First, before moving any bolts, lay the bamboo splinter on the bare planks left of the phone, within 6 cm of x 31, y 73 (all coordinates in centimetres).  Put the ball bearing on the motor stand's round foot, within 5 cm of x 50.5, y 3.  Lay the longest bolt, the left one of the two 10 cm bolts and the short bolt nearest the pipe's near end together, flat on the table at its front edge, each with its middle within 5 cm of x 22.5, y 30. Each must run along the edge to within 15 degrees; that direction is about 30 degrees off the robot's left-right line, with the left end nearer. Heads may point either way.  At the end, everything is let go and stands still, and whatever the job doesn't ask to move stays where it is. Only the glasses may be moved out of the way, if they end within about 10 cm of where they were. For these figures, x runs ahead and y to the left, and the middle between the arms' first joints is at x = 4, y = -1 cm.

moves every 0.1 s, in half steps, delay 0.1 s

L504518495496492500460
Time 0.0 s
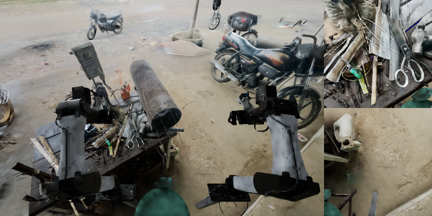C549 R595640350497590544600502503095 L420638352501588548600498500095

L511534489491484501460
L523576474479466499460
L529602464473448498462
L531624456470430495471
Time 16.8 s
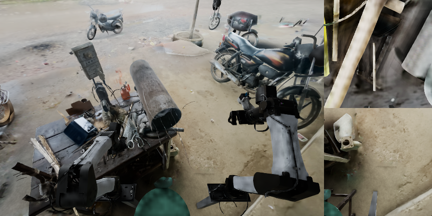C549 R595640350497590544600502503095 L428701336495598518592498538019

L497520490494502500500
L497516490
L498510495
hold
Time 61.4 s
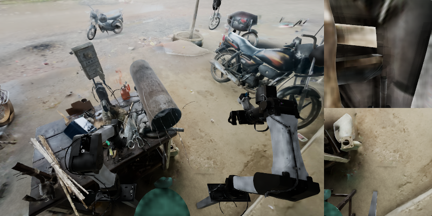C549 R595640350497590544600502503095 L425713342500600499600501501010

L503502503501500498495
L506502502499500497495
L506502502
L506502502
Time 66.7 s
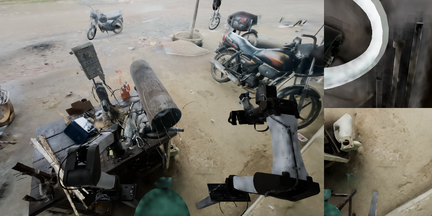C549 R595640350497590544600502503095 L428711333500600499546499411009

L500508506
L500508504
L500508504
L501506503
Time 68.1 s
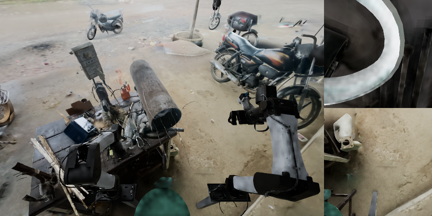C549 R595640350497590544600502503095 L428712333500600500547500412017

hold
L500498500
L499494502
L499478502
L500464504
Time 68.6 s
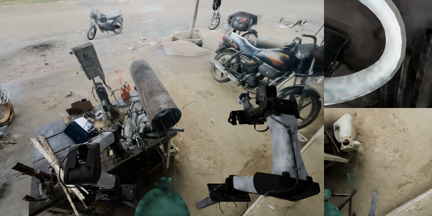C549 R595640350497590544600502503095 L428712333500600499547499412017

L495434507
L489410511505498498500
L458414503508490490500
L426428493508482484500
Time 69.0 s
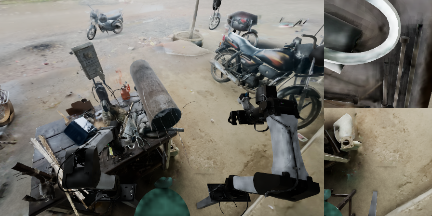C549 R595640350497590544600502503095 L426702336501600503549502413017

L390454484509474476528
L376468488515474471528
L370472498525476469515
L370478504529480468500
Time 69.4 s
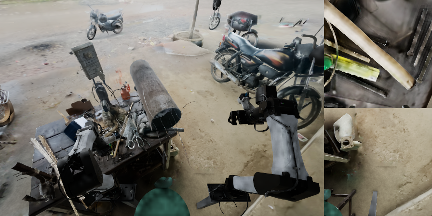C549 R595640350497590544600502503095 L404697332510599509570499429044

L370478511533482470500
L368476515536480473500
L367474514540478474500
L367472514541474477500
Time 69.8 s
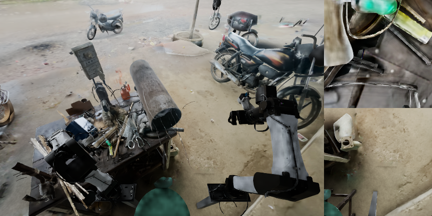C549 R595640350497590544600502503095 L379695331520595526582498443044

L378478512540476479500
L388482513539476481500
L427500513532484484500
L456514514526490488500
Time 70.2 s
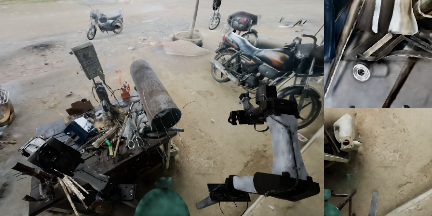C549 R595640350497590544600502503095 L359694331521587544591499458044

L484518513518498492500
L490516515514502497500
L492512510511502500500
L493506506508502501500
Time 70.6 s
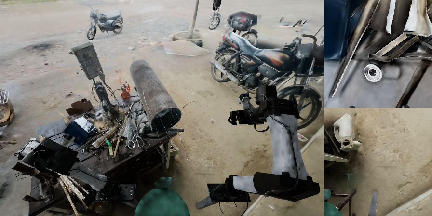C549 R595640350497590544600502503095 L357697332523585548591498459044

L496504505506502500500
L499504504507502498500
L499504504507502498500
L499504504507502498500
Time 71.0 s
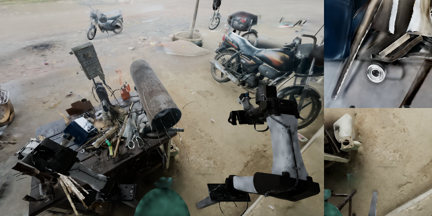C549 R595640350497590544600502503095 L357696333523584549591499459044

L499506502
L500504500
hold
hold
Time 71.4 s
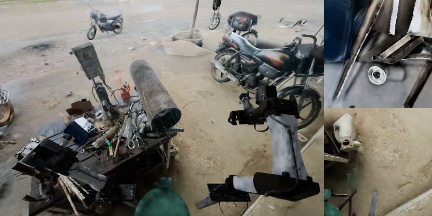C549 R595640350497590544600502503095 L357697333523583551591500458044

hold
hold
L504514506503498497500
L506526513506498496500
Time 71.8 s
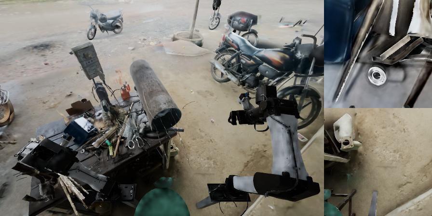C549 R595640350497590544600502503095 L357697333524583551591500458044

L509544521511500493500
L507548528513500494500
L503544531514500497500
L499524525511500500500
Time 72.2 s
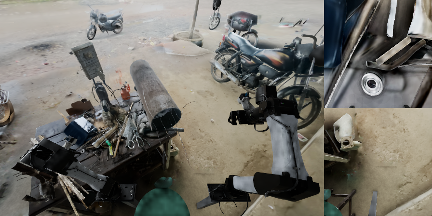C549 R595640350497590544600502503095 L359705335528579555591497458044

L497516525507498503500
L499514525506500502500
L504516523
L505518521
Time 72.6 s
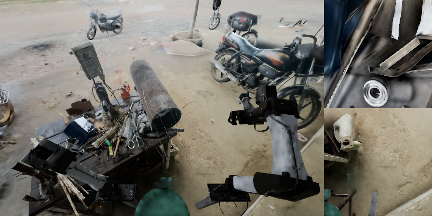C549 R595640350497590544600502503095 L359708337527577558591499458044

L504514518
L504514518
L504514518
L506514517
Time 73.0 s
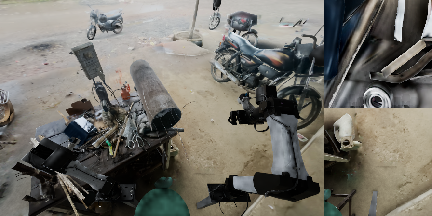C549 R595640350497590544600502503095 L359711338527577558591500458044

L505510515
L504506512
L503502510
L503502508
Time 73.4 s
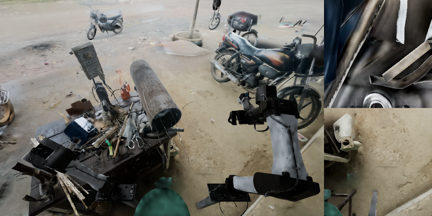C549 R595640350497590544600502503095 L359712339526577558591500458044

L505502508
L505502508
L504502506
L503502503
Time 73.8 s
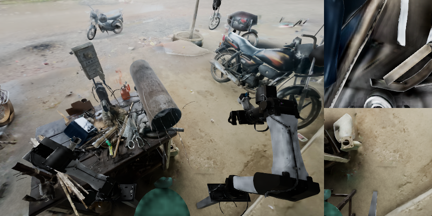C549 R595640350497590544600502503095 L360712340527577558591500458044

hold
L501502498500498500494
L501502498500500500494
hold
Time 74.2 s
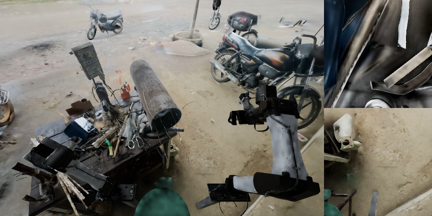C549 R595640350497590544600502503095 L359712341526576559591500459039

L503502497
L503502497
L503502497
L503502497498500499494
L503502497498500499494
L501502496498500499488
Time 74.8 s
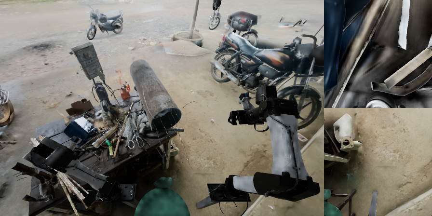C549 R595640350497590544600502503095 L360712341527576559591500459034

L501502496498500499488
L501502496497500501488
L501502496497500501488
L500498496497500501494
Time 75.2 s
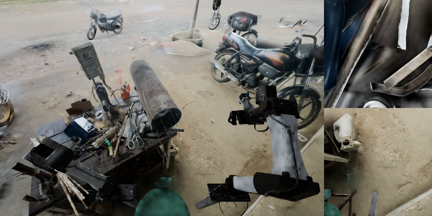C549 R595640350497590544600502503095 L360712341527576559591500459029

L500494496497500501494
L498474493498500499494
L499454491498500499504
L497424492
